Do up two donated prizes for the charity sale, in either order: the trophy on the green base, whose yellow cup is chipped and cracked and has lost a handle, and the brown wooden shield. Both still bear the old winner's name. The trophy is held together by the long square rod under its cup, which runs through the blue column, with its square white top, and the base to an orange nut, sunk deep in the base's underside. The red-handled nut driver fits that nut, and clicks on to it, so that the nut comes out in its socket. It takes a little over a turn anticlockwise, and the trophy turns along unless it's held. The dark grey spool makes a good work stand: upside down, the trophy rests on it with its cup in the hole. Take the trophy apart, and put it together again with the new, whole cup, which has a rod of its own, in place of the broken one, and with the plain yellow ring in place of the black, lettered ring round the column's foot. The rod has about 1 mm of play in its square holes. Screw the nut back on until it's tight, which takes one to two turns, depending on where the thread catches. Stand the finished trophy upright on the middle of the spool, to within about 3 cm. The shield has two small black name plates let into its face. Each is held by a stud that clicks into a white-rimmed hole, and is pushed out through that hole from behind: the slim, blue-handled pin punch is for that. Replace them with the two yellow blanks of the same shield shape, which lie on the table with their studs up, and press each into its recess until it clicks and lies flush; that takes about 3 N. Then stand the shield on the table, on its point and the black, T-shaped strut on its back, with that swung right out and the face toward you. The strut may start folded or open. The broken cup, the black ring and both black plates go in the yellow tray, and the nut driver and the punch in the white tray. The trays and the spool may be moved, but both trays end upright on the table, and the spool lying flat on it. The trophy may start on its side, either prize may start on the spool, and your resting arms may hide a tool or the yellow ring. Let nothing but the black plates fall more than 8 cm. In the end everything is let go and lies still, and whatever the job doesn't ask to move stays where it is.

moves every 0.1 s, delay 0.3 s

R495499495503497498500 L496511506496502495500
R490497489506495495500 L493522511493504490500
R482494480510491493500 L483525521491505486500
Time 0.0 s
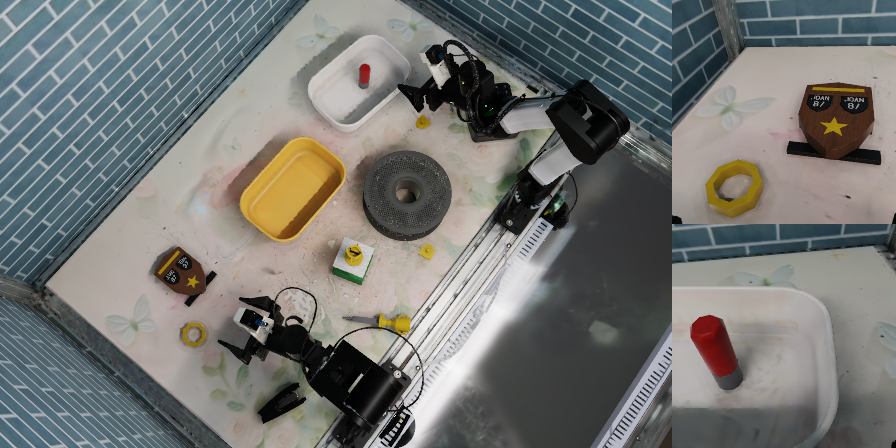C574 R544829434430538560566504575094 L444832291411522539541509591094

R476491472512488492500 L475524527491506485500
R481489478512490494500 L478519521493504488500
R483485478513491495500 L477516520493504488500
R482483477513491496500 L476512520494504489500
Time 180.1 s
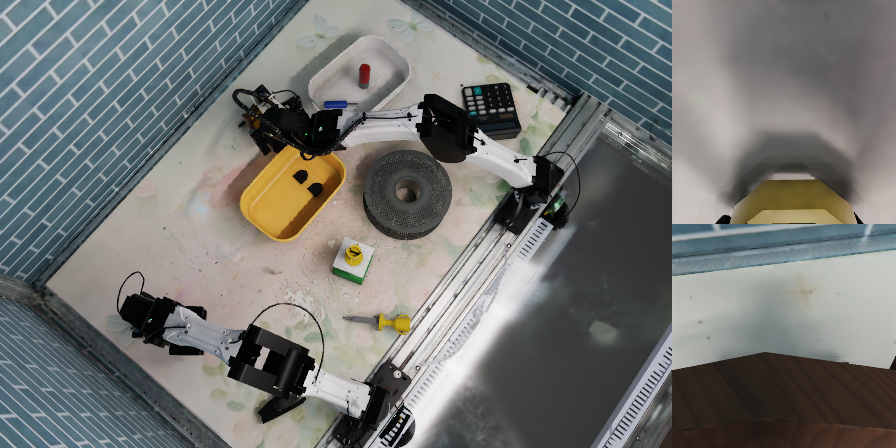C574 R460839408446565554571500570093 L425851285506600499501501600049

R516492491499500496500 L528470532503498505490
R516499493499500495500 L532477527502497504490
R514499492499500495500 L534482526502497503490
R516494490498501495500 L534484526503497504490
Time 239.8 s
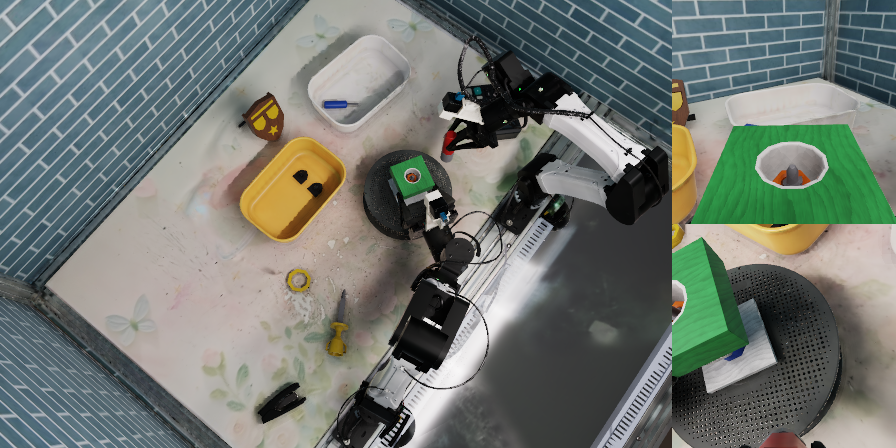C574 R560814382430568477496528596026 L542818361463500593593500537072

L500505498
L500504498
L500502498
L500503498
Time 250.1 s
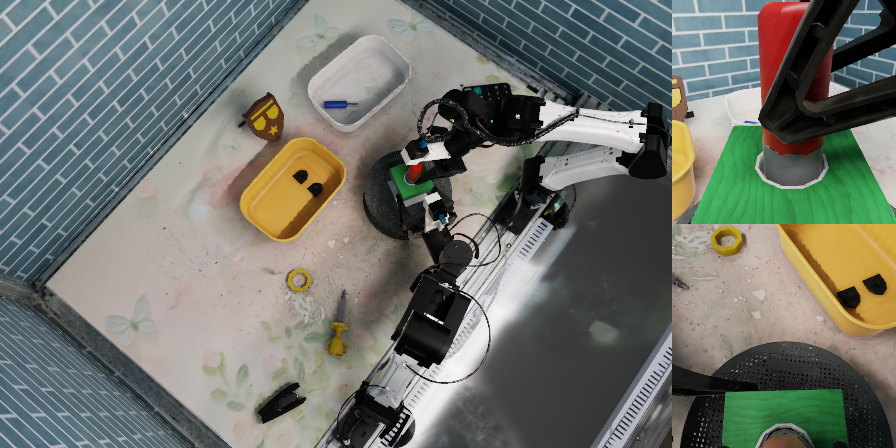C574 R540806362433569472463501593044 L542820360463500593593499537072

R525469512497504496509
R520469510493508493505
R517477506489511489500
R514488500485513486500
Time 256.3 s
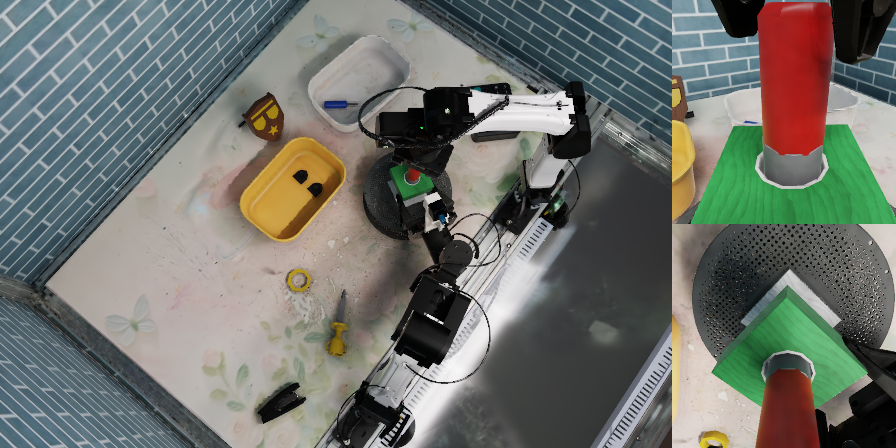C574 R541802364495600500591505459052 L542820360463500593593499537072

R501512500
R500511500
R500511500
R501510500
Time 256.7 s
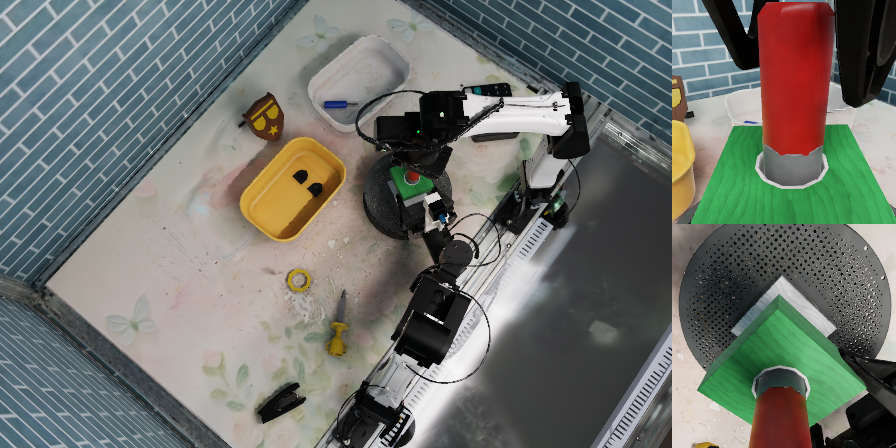C574 R541806364497600500591503459052 L542820360463500593593499537072

R501507500
R502505500
R502504500
R503504500
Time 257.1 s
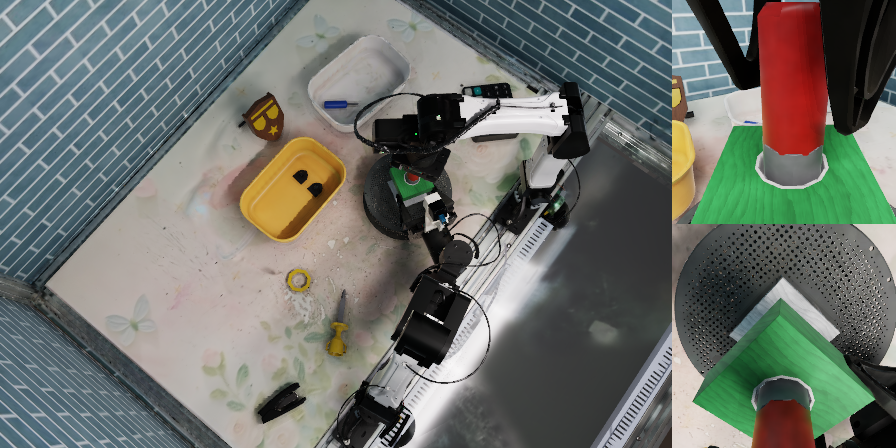C574 R541808364497600500591503459052 L542820360463500593593499537072

R503503500
R503502500
R502500500498501501460
R501499499499500501460
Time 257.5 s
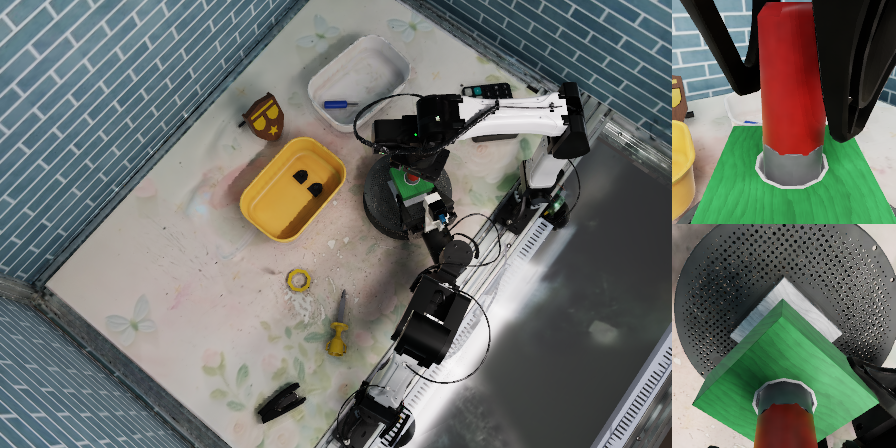C574 R541809364498600500591502459052 L542820360463500593593499537072

R501497499499500501467
R500497499499500501476
R500497499499500501476
R500498499500500501476
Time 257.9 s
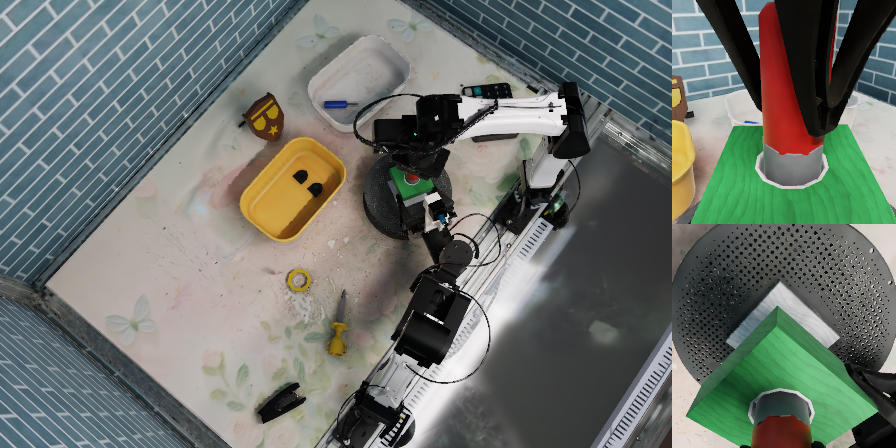C574 R541809364498600499591502458026 L542820360463500593593499537072

hold
hold
hold
hold
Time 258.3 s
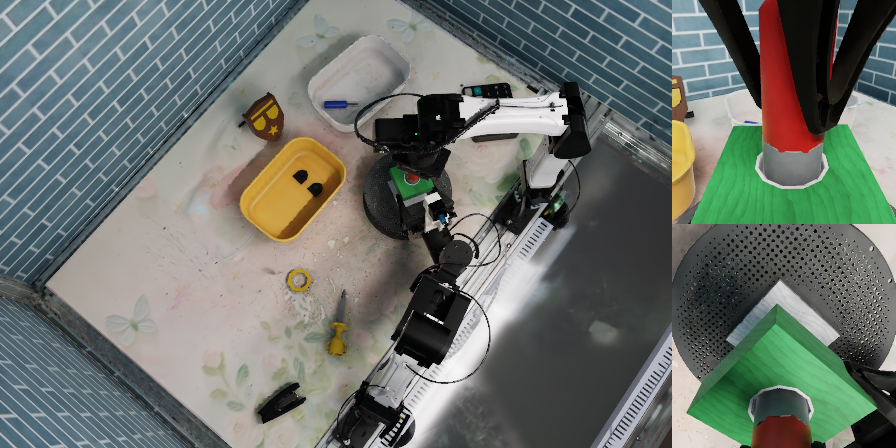C574 R541809364497600499591502458026 L542820360463500593593499537072

R500500500500500499490
R500501500
R500503500501499498490
R500504500501499497490
R500506500501482497490
R500507501502464497490
R500509501502450497490
R500511501502442497490
R500512501502439497490
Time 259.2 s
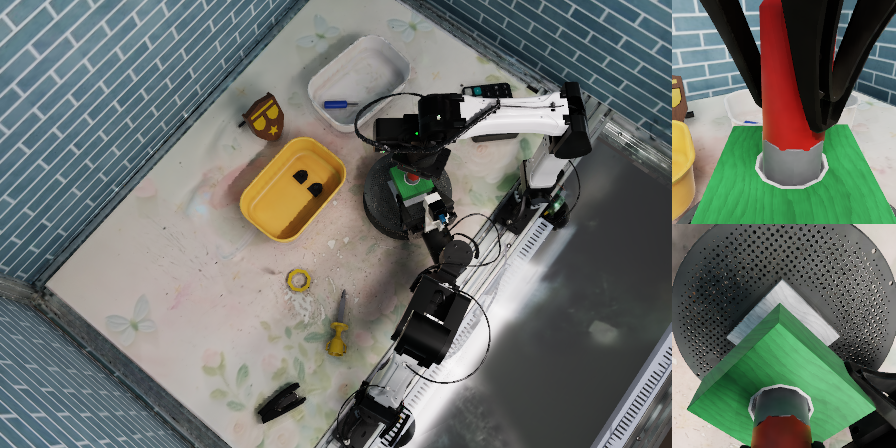C574 R541809364497600499595503469026 L542820360463500593593499537072

R500513501502437497490
R501514500502436497490
R501516500502435497490
R500518500502452497490
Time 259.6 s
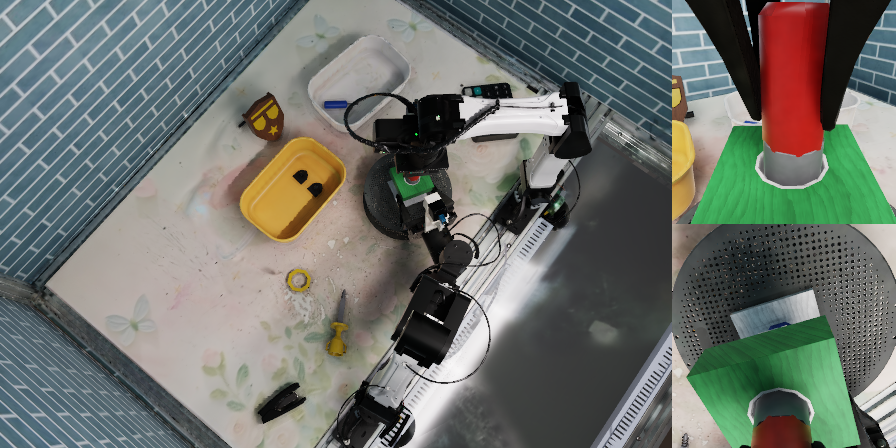C574 R541809364497600499597503522026 L542820360463500593593499537072

R501520500501469495490
R501520500501483495490
R501522500501490494490
R502523500501494494490
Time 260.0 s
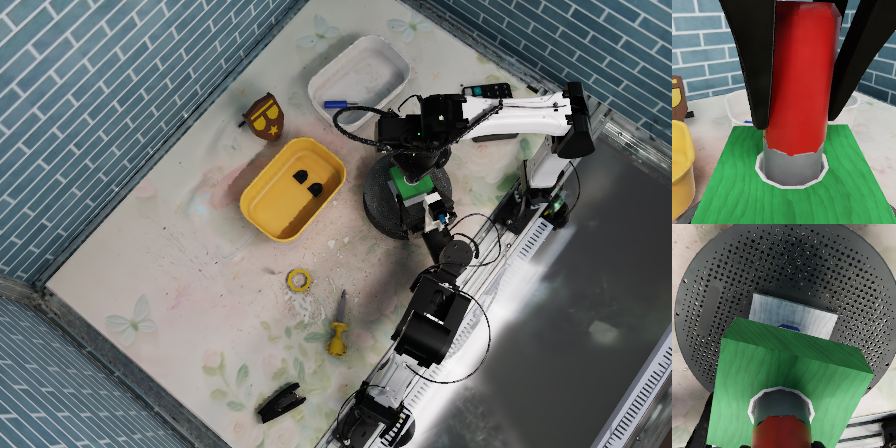C574 R541809364495600498578505563026 L542820360463500593593499537072

R502524500501496493490
R500500500500500500490
hold
hold
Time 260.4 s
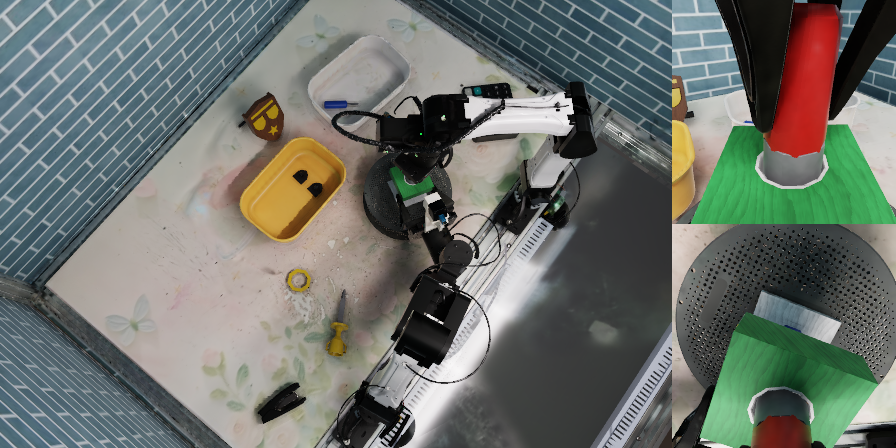C574 R541809364494600498572506570026 L542820360463500593593499537072

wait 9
R499501500500500499490
R498503500500499497490
R498506500501499495490
R498508500501499494490
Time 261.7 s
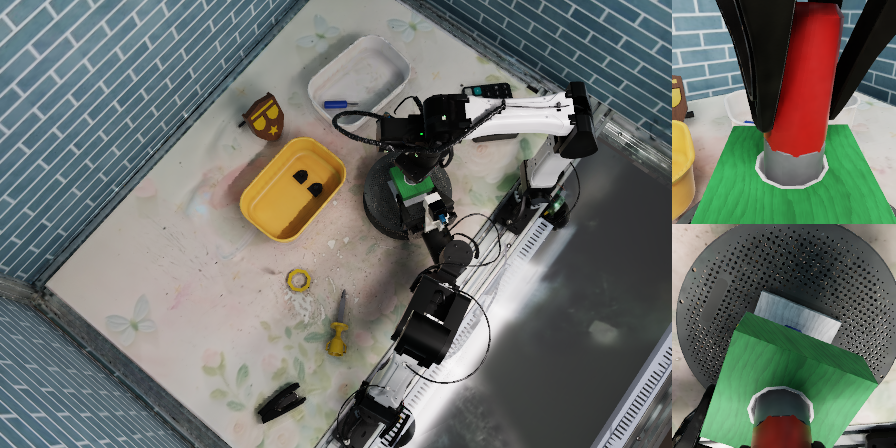C574 R541809364494600498571506570026 L542820360463500593593499537072

R500511500501482495490
R500514500501464497490
R501517500502450498490
R501519500502442497490
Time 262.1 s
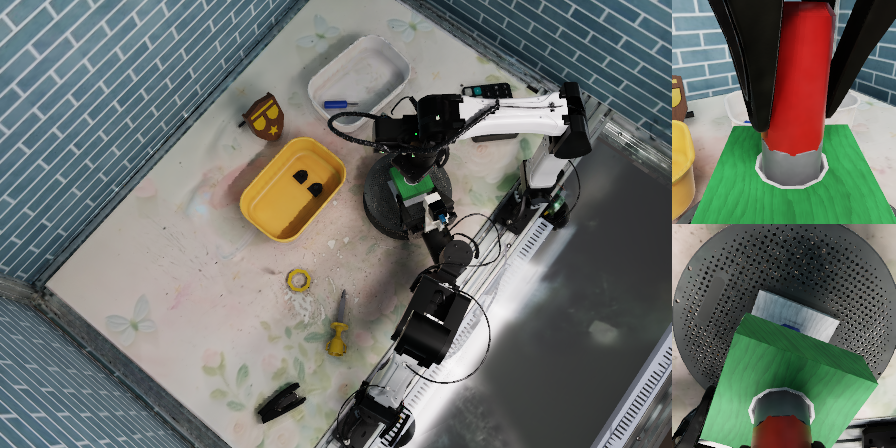C574 R541809364498600498570503571026 L542820360463500593593499537072

R501521500502438497490
R501523500502436497490
R501524500502435497490
R501525500502434496490
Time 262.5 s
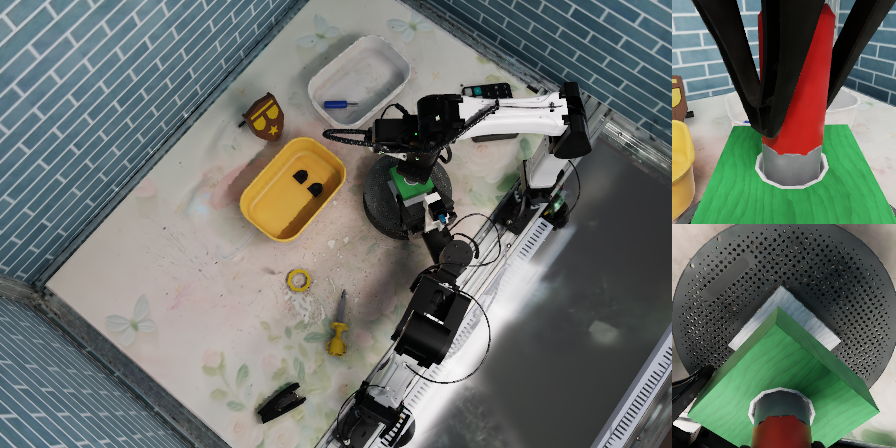C574 R541809363497600498529502596026 L542820360463500593593499537072

R500526501502451495490
R500527501502469495490
R500527501502483494490
R500528501501490494490
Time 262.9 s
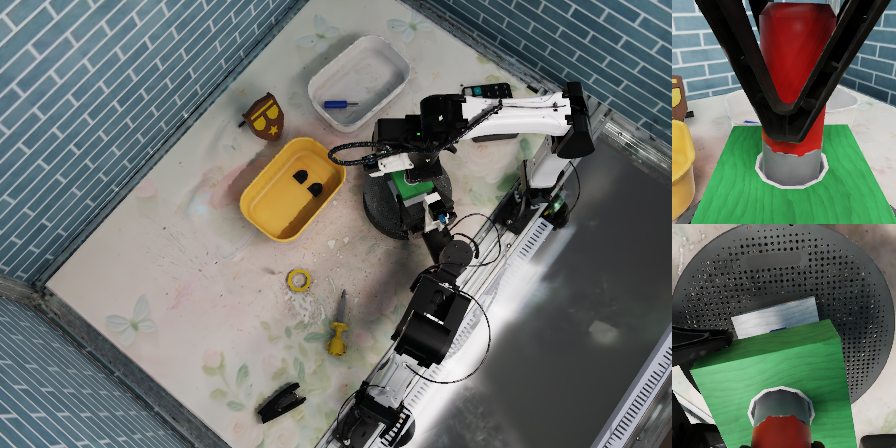C574 R542809363496600498472501596026 L542820360463500593593499537072

R500529501501494494490
R500529501501496494490
R500500500500500500490
hold
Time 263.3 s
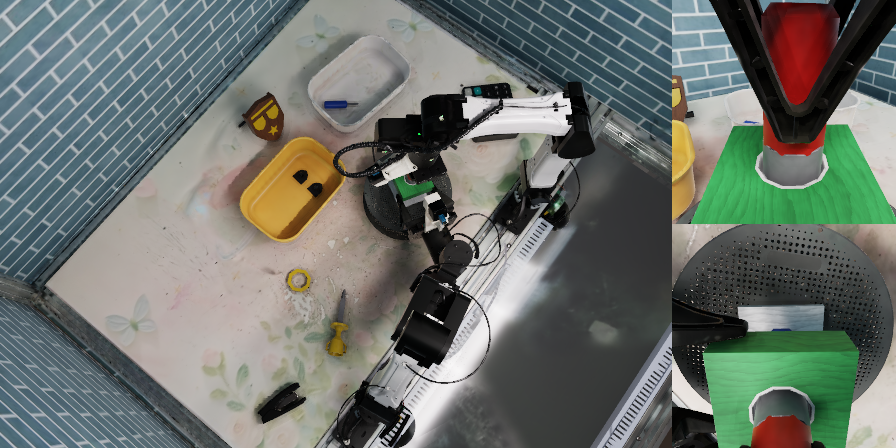C574 R542809363496600498461500592026 L542820360463500593593499537072

R500500500
hold
hold
hold
